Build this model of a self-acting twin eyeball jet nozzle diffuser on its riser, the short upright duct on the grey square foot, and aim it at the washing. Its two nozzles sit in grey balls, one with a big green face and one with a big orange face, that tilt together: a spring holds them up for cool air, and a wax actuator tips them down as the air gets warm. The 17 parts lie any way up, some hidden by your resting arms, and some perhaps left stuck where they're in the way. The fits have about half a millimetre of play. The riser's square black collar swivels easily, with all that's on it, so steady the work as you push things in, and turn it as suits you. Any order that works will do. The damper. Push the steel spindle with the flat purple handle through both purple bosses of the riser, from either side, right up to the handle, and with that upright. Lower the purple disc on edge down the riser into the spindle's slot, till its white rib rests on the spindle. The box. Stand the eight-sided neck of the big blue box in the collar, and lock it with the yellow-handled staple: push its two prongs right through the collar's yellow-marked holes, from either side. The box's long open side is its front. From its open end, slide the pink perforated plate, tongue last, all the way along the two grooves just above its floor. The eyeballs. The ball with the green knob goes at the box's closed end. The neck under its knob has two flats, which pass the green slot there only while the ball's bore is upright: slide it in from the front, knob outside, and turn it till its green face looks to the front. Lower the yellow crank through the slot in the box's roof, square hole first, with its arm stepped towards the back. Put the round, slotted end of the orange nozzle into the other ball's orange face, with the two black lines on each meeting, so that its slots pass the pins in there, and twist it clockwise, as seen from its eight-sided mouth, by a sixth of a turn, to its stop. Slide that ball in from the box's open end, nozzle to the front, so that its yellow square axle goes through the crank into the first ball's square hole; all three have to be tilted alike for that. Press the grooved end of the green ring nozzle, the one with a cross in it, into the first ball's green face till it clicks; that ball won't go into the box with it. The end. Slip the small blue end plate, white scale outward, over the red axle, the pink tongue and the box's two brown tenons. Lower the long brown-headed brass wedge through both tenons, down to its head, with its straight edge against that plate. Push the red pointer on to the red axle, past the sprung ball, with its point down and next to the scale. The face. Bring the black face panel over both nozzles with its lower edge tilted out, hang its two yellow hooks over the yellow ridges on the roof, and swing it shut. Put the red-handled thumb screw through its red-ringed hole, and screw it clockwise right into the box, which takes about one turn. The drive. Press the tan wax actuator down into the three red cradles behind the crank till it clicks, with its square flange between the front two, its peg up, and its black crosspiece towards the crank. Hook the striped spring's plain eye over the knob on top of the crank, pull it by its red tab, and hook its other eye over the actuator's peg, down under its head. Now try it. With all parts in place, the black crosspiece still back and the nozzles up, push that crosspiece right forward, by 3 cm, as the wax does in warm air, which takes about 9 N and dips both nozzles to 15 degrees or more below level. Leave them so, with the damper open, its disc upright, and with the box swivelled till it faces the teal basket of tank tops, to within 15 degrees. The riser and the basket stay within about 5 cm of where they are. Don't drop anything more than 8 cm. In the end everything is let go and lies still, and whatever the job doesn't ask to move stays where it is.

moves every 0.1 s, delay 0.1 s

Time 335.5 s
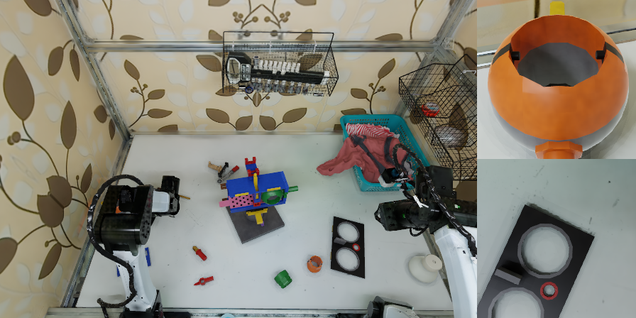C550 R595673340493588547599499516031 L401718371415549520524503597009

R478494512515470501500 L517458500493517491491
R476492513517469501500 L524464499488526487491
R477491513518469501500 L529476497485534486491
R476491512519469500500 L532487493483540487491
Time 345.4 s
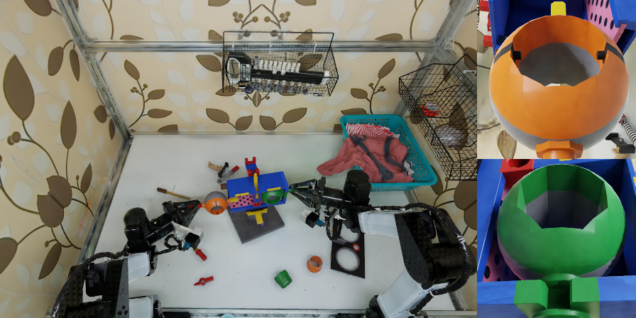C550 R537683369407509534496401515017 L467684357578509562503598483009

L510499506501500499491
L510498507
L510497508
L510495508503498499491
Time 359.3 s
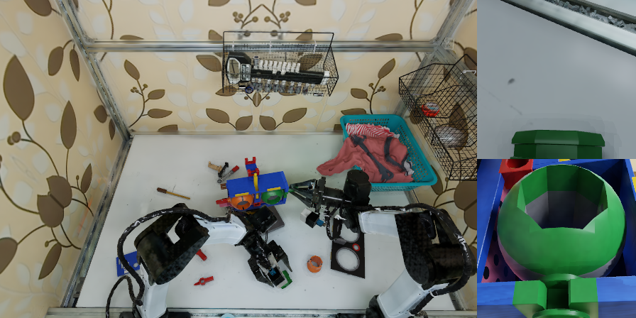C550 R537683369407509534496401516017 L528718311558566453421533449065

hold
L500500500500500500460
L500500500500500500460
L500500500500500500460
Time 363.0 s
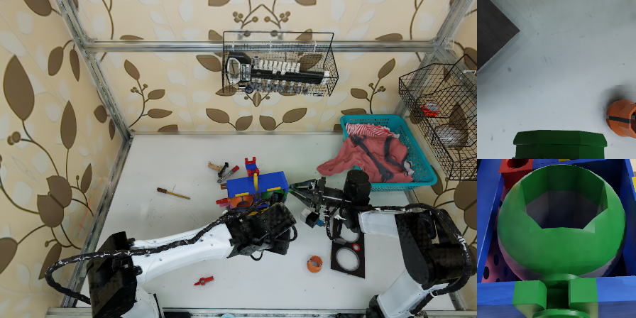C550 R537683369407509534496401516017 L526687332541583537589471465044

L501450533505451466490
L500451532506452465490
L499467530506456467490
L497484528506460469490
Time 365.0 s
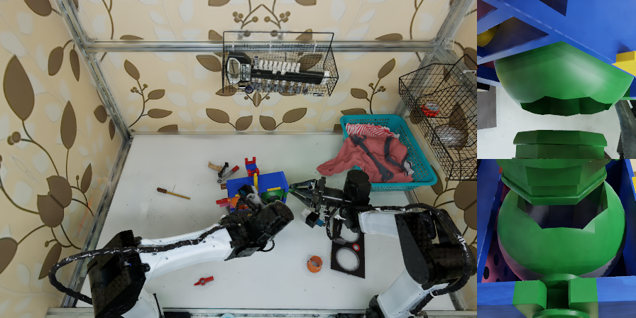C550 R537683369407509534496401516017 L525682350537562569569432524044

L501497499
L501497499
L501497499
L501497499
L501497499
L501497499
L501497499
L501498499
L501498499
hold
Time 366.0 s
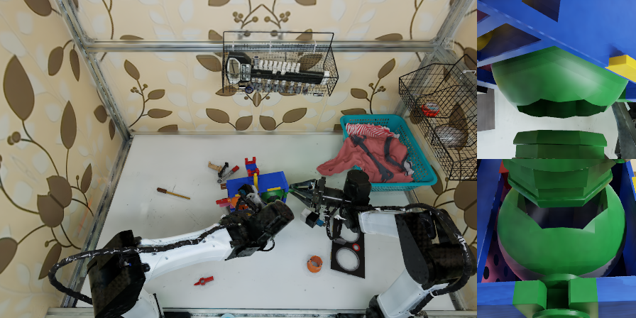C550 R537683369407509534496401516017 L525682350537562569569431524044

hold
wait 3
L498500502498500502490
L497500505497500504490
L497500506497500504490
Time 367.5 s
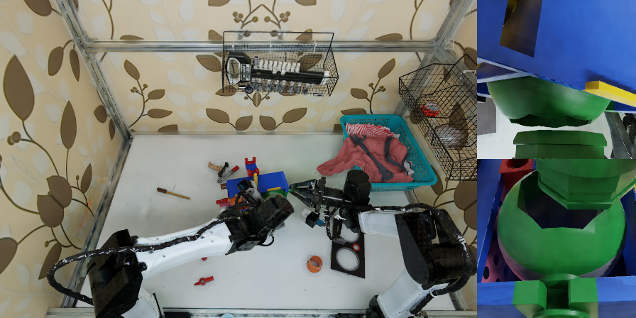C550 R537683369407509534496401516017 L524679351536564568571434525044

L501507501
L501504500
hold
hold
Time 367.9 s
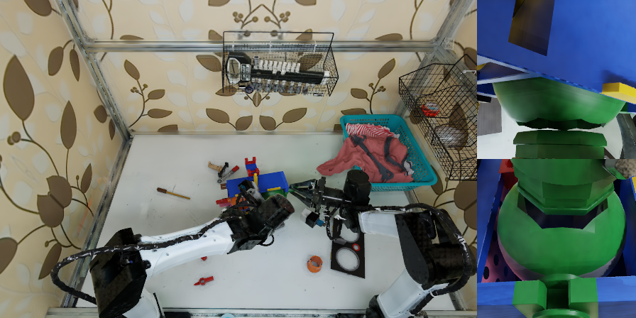C550 R537683369407509534496401516017 L524681351535565567572435526044

hold
L499500501500499500490
L498500503500498501490
L498500504
L498500505
L498499506
L499499506
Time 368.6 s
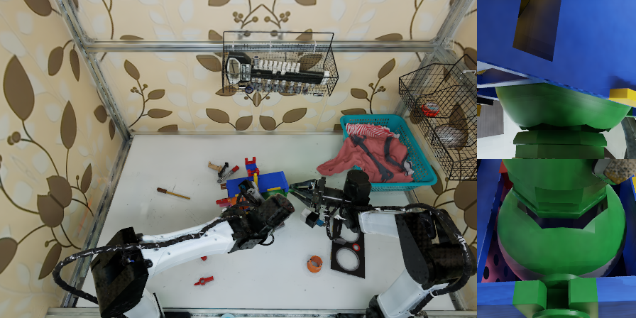C550 R537683369407509534496401516017 L524682352534566567572436526044

L500498504
L500498504
L499498504
L499498504
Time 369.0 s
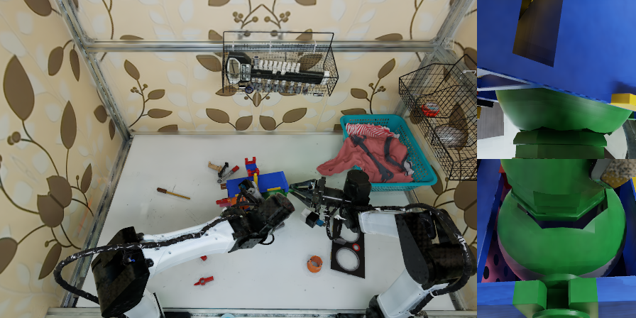C550 R537683369407509534496401516017 L524682352534566567572436527044

L499498504
L499498504
L499498504
L499498503
L499498503
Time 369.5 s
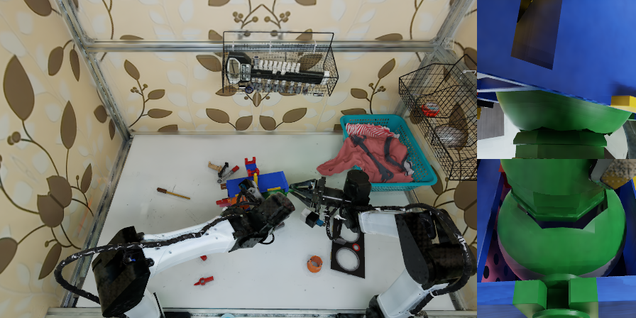C550 R537683369407509535496401516017 L524682353534567566572436527044

L499498503
L499498503
L499498503
L499498503
L499498503
L499498502
L499498502
L500498502
L500498502
L500498502
L500498501
L500499499502498500490
L500498499502498502490
L500497500503497503490
L500497499503497501490
L500497498503497499490
L500497498503497496490
L500497498503497495490
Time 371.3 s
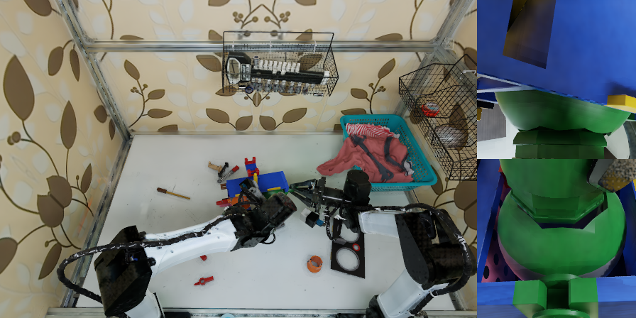C550 R537683369407509535496401516017 L524682353533567567573437527044

L500497497503497497490
L499498496502498499490
L500499495
L500499495
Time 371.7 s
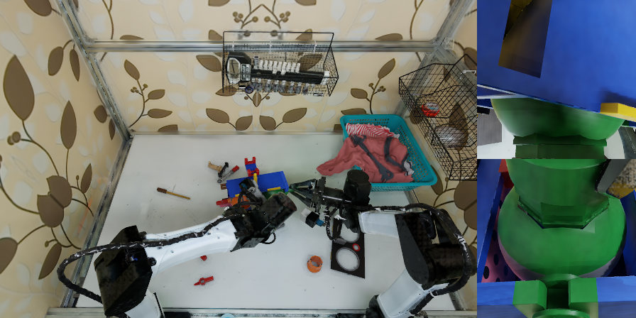C550 R537683369407509535496401516017 L524682353532565568572436527044

L499499495
L500499495
L500500500500500500490
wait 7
L500501502
L499501505
L499502508
L498502510
L497502509501500500490
L497501508501499501490
L497501508
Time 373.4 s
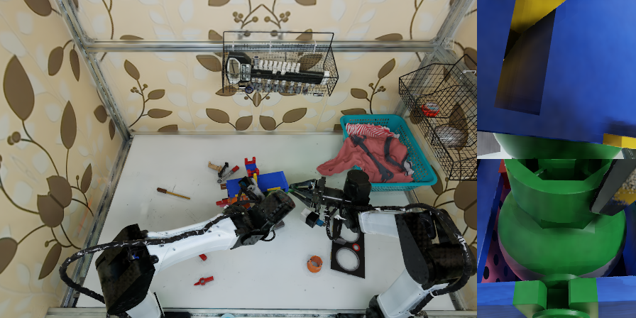C550 R537683369407509534496401516017 L524682356532565569572436527044

L495500509502498500490
L493499511502497501490
L492499513503496501490
L490499515503495501490
L488498517504494501490
L487497518504493501490
L485497520505492501490
L484496522506491501490
L482496523506490502490
L481495525507489502490
L479495527507488502490
L478495528508488502490
L478495528508488502490
L478495527507488502490
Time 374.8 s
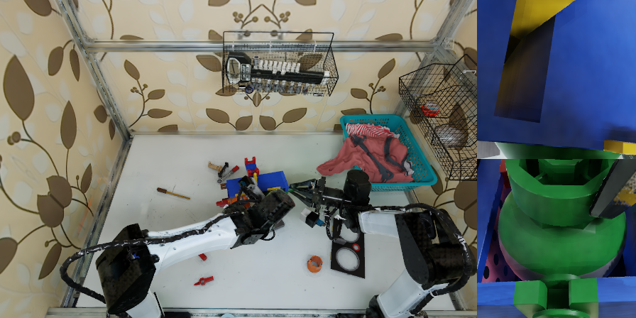C550 R537683369407509535496401516017 L524682356532565569572436527044

L478495526507488502490
L478495526507488502490
L478495526507488502490
L478495526507488503490
L478495526507488503490
L478495526507488503490
L476494528508487503490
L475493530509485503490
L475493530509485503490
L475493530509485503490
L475493530509485503490
L475493530509486503490
L475493530509486503490
L475493530509486503490
L475493529509486503490
L475493529509486503490
L475493529509486503490
L475493529509486503490
L477493527508487503490
L479494525507488503490
L480494523506490502490
L482495521506491502490
L484496519505492502490
L486496517504494502490
L488497515503495501490
L489498513503496501490
L491498511502498501490
L493499509501499501490
L495499507500500500490
L497500505500501500490
L497500505
L497500505500502500490
L494499508500500500490
L492499510501499500490
L492498511
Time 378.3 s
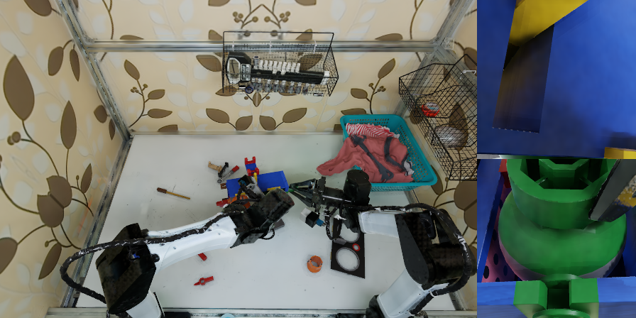C550 R537683369407509535496401516017 L524682357532565569572436527044

L490498513502497501490
L488497515503496501490
L487497515503495501490
L486496517504494501490
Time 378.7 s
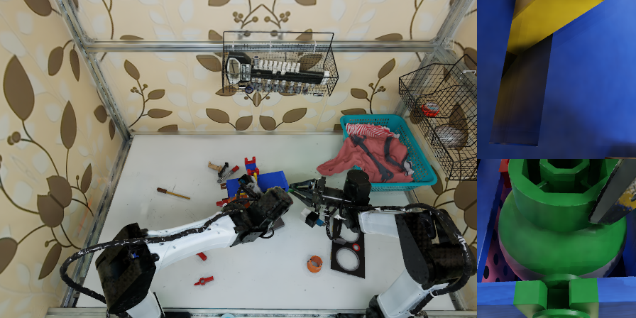C550 R537683369407509535496401516017 L524682357533565569572436526044

L484496519505492501490
L483496520505492501490
L481495522506491502490
L479494524506490502490
L479494525507489502490
L477493527507488502490
L475493529508487502490
L474493530508486502490
L474493530508486502490
L474493530508486502490
L474493530508486502490
L474493530508486502490
L474493530508486502490
L474493530508486502490
L474493530508486502490
L474493530508486502490
L481494522506490502490
L487496515504493501490
L494498508502497501490
L500500501500500500490
hold
L499500502
L498499502
L498500502
L498500502
L499499502
L498499502
L498499502
L499500501500500500514
L500500499500500500512
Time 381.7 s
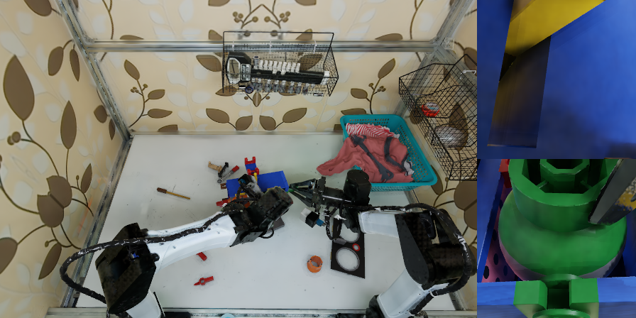C550 R537683369407509535496401516017 L524682357533565569573436526044

L500500500500500500511
L502501496
L503501496
L503502496
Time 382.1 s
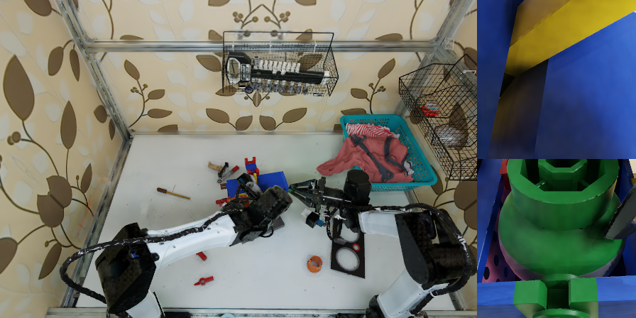C550 R537683369406509534496401515017 L523682358532564570572436526055

L503502496
L503501496
L503502496
L502501496
L502501496
L502501496
L502501497
L501501497
L501501498
L501501498
L501501498
L501501498
L501501498
L501501498
L500501499
L500501499
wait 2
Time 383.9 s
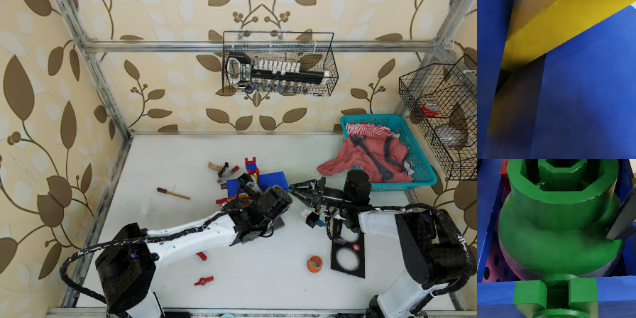C550 R537683369406509534496401516017 L523682358532565569572436526055

hold
L495492490
L490484480
L486464476500500501500
L482446477
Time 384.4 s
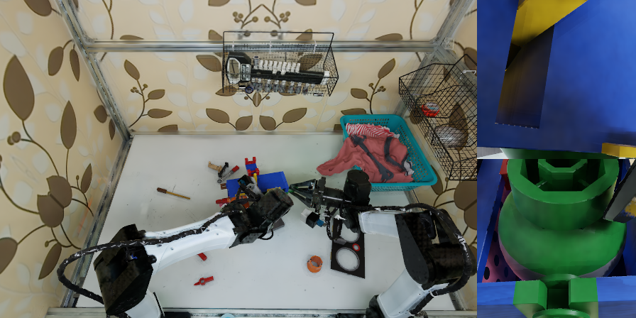C550 R537683369406509534496401516017 L523681354533566567573437526055

L465457485503502514500
L448479488504505528500
L433510488502510542500
L428525488501513549500
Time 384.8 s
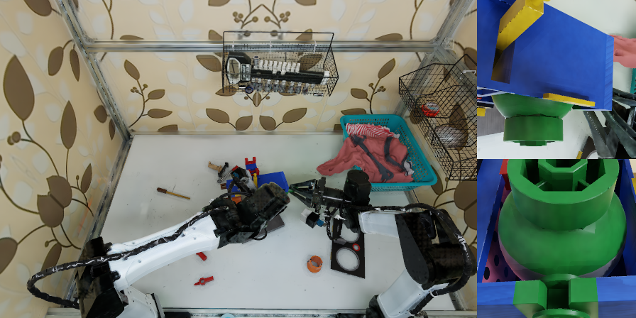C550 R537683369406509534496401516017 L516666349531567568579443521055

L426528490499516550500
L422529490496518550500
L421529488493520549500
L422528487490522547500
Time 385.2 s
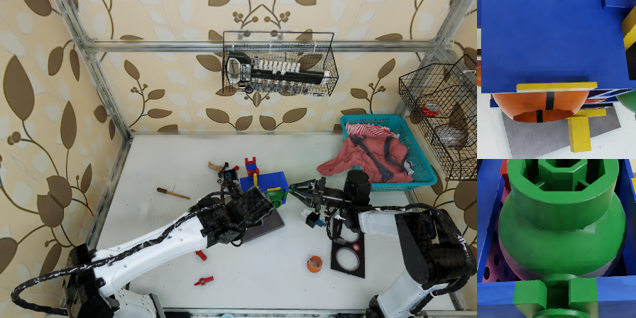C550 R537683369406509534496401516017 L495673346507578562599487505055

L422528485486524545500
L423528484482526543500
L424529482478528539500
L426530479474531536500
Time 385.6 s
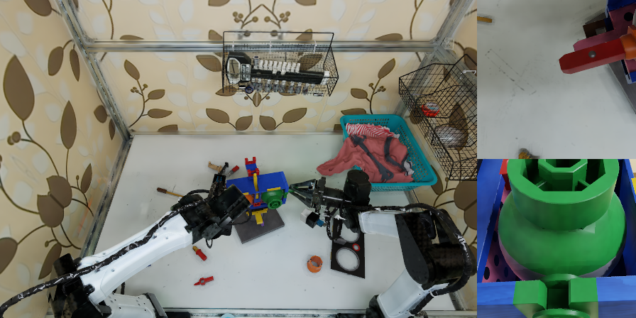C550 R537683369406509534496401516017 L473680343486585550596525484055

L427530478471533531500
L429529477468535528500
L430530476466537523500
L432530475464538518500
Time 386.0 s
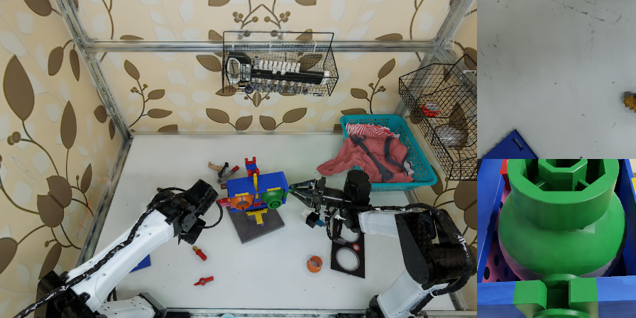C550 R537683369406509534496401516017 L452687340474591534581539457055

L434530475462540512500
L436530476462542507500
L444528477464542501500
L450529479466541497500
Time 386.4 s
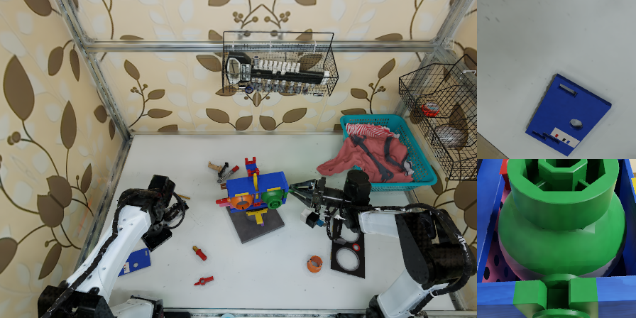C550 R537683369406509534496401516017 L429694335469595510561528426055

L467524484474534495500
L479519488480528494500
L493513491488520495500
L500510493492513496500
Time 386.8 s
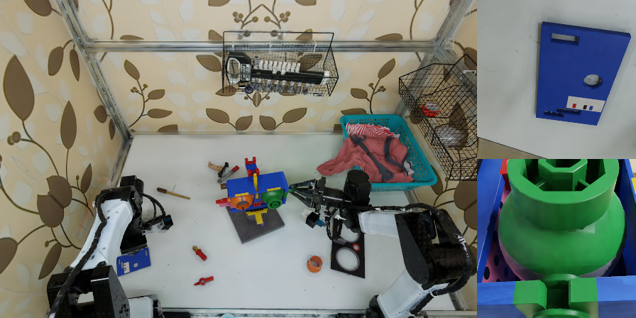C550 R537683369406509534496401516017 L416699332472596496538507408055

L503508493494507497500
L503508492495503497500
L503508492495501497500
L503507492496501497500
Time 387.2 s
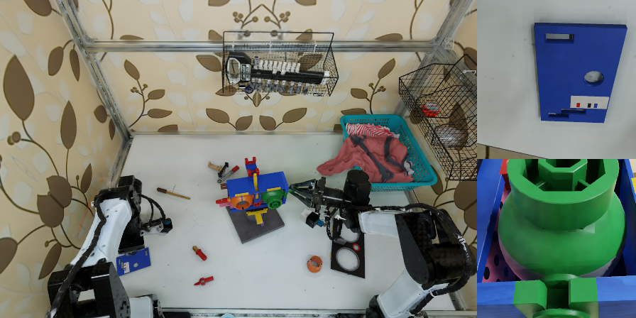C550 R537683369406509534496401516017 L416699332472596496531505405055

L503507492496500498500
L502505493497500499500
L501502495
L501501497
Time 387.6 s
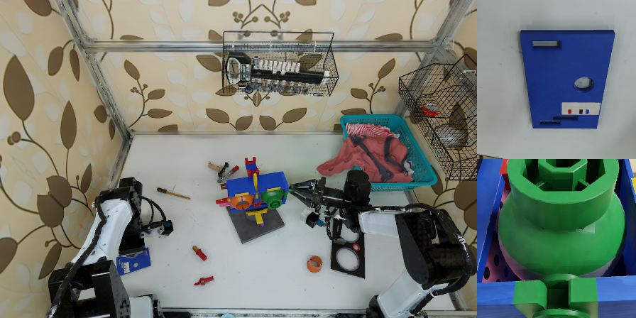C550 R537683369406509534496401516017 L416701331474596493530502405055

L500500498
L500500498
L500500498
hold
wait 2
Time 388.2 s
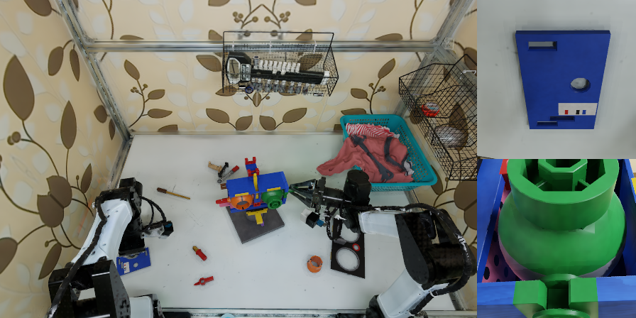C550 R537683369406509534496401516017 L416701330474596493530501405055

hold
hold
L496516498500500500529
L493531496500500500529
L490542497500500500515
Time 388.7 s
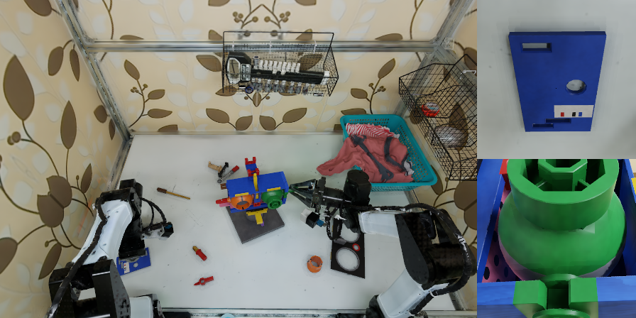C550 R537683369406509534496401516017 L416705327475596489531498405083

L488543504503501500500
L487536511506501501500
L487530514507502501500
L490520516508502502500
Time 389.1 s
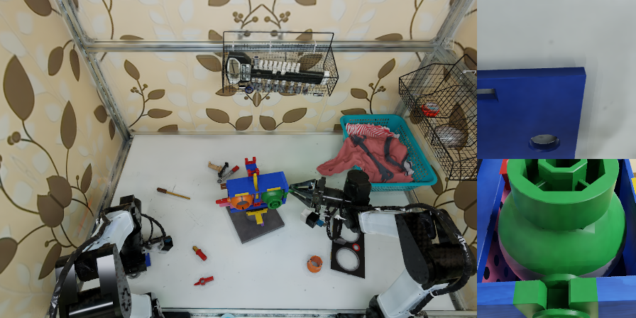C550 R537683369406509534496401516017 L414718324476596485533493406083

L492514516507502502500
L495508514506502502500
L496508511505502501500
L498508508503501500500
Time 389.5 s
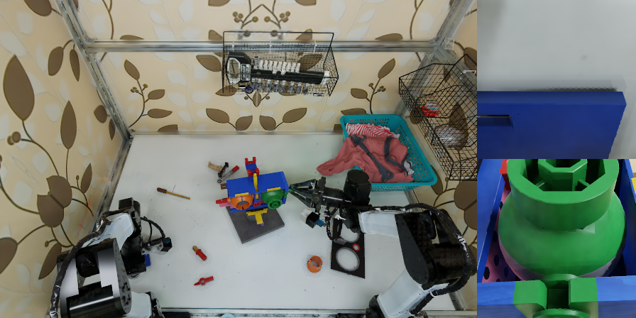C550 R537683369406509534496401516017 L412721325475596489532497405083

L498504506
L498502507
L498502507
L498502507
L498502507
L498502507
L498502507
L498502507503501500460
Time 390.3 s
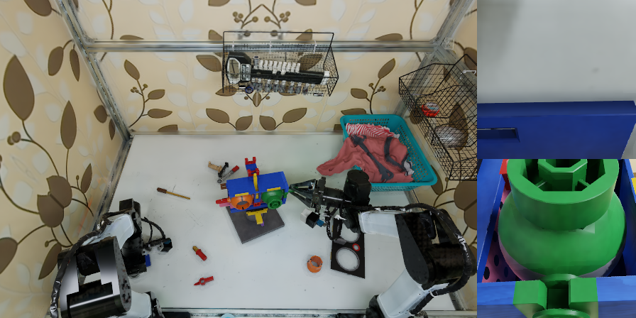C550 R537683369406509534496401516017 L412722326475596489531498405083

L498502507503501500460
L499502504502501500460
L500502503501500500460
L500502502501500500460
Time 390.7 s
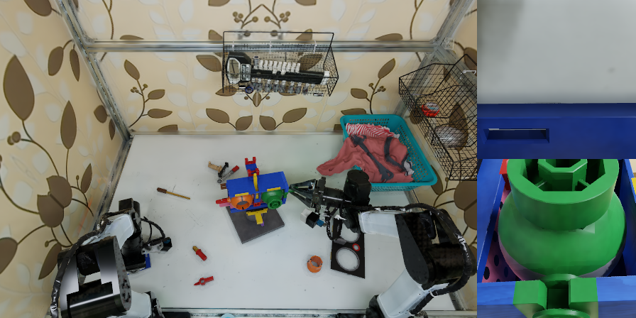C550 R537683369406509534496401516017 L411722327475596491531499405061

L500501501501500500460
L500501501
L500502501
L500502502
L500501501
L500501501
L500502501
L500501502
L500502501
L500494501
L501487500500501500490
L503474501500501499490
L504461503501501497490
L520457515506501486490
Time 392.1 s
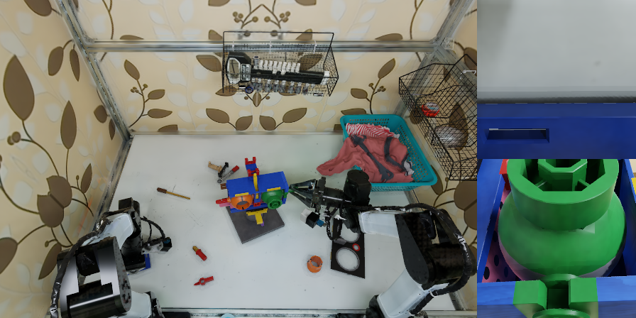C550 R537683369406509534496401516017 L412720326476596490531498405061

L536460521509502474490
L550467522509503464490
L558470523510504459490
L562470525510505456490
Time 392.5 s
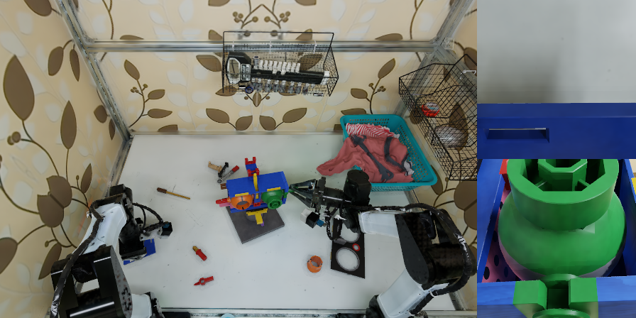C550 R537683369406509534496401516017 L420710334497600500529500404061

L564470526510505454490
L564469528511505453490
L564466530512505453490
L564463531512504453490
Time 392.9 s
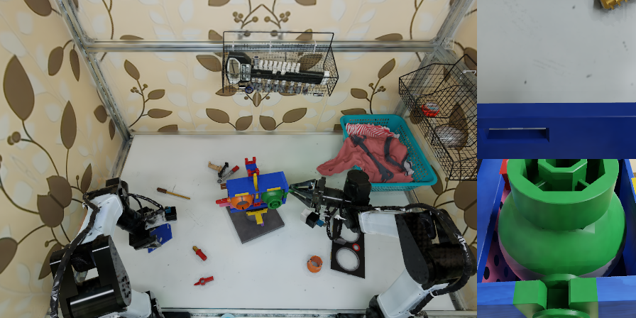C550 R537683369406509534496401516017 L436704342538592507525497403061

L564460533513504453490
L563457534514504452490
L563455536515504452490
L561455537515503454490
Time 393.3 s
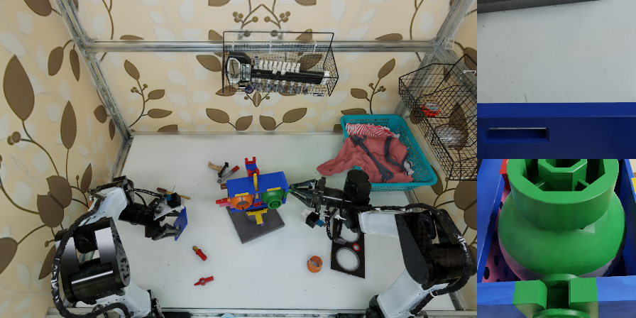C550 R537683369406509534496401516017 L452698350573567512520495402062

L560455536514502456490
L553462528511501467490
L544470519507500477490
L531476514505500486490
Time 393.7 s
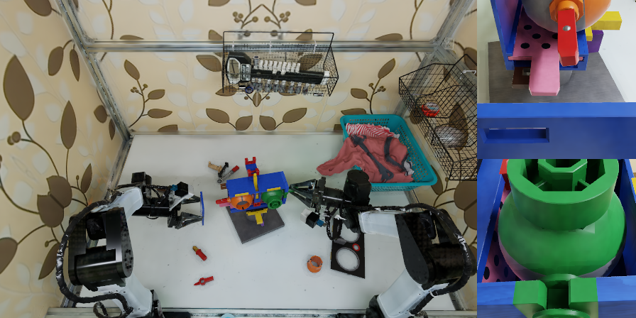C550 R537683369406509534496401516017 L469692357592537515517497401062

L521475513505500490490
L512474511506500493490
L508477506505501494490
L506480501504501495490
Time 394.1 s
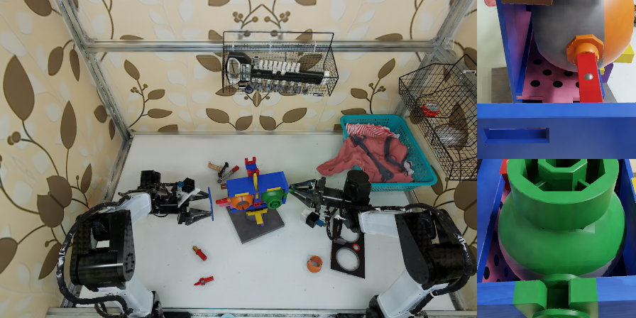C550 R537683369406509534496401516017 L474691361594531516518497402062

L506482499504502496490
L506482498504502496490
L506483498505502496490
L505485499504502497490
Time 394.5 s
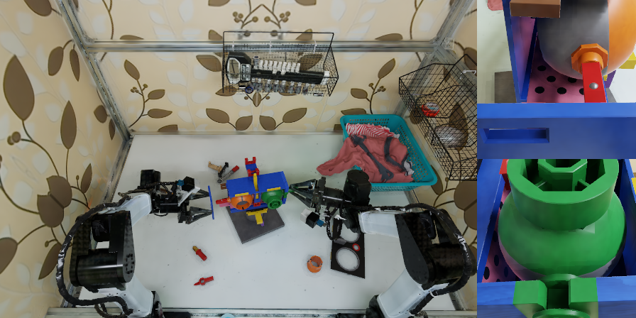C550 R537683369406509534496401516017 L475690361594530517518497402062

L503491499503501498490
L502496500
hold
hold
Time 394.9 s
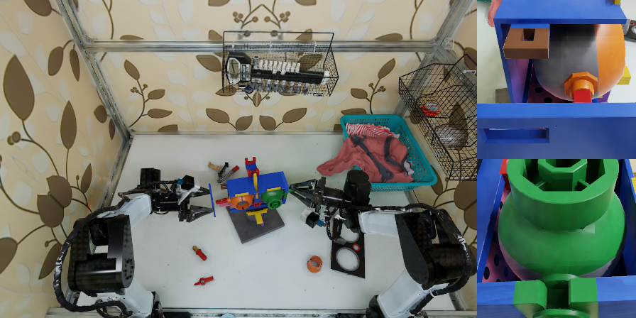C550 R537683369406509534496401516017 L476686361595527516517500401062

hold
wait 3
L501500500499500500490
L503498500
L503498500
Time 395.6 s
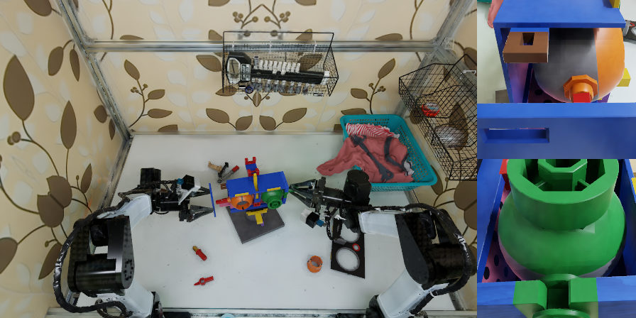C550 R537683369406509534496401516017 L476686361595527516517500401062

L501498501
L500500501
hold
hold
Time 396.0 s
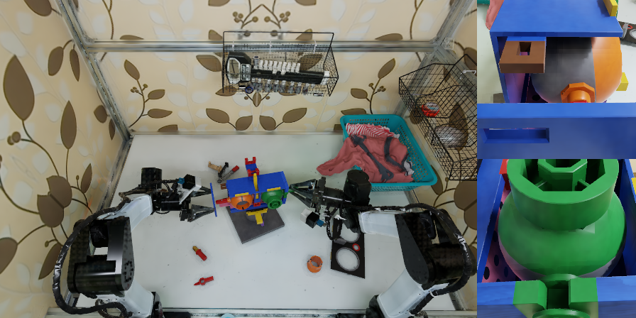C550 R537683369406509534496401516017 L477685361595526516517499401062

hold
hold
L501501501
L502501501500501500490
L504501501
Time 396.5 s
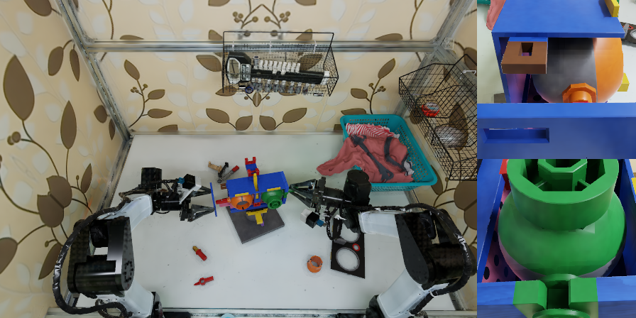C550 R537683369406509534496401516017 L477685361595526516517499401062

L504501502
L504501503
L504502504
L503503503
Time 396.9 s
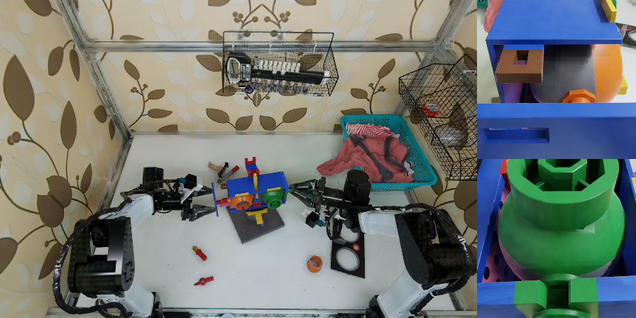C550 R537683369406509534496401516017 L478685361595526515516500401062

L502503503
L501504502
L501503502
L501504502
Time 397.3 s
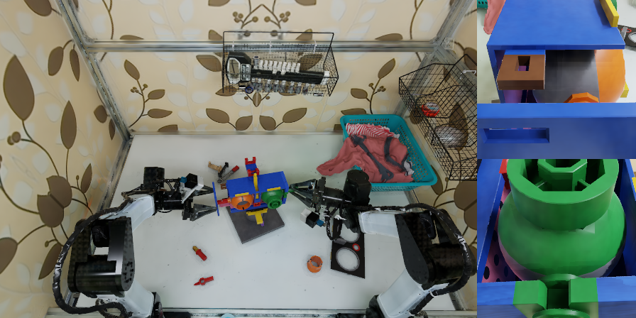C550 R537683369406509534496401516017 L479685361595526515516499401062

L500503502
L500503502
L500504502
L500503502
L500503502
L499502501
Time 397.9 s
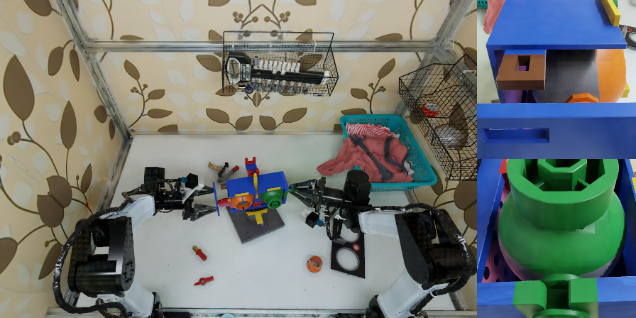C550 R537683369406509534496401516017 L479685361595526515516500401062

L499502501
hold
L501499501
L504497501
L504497501
L502498501
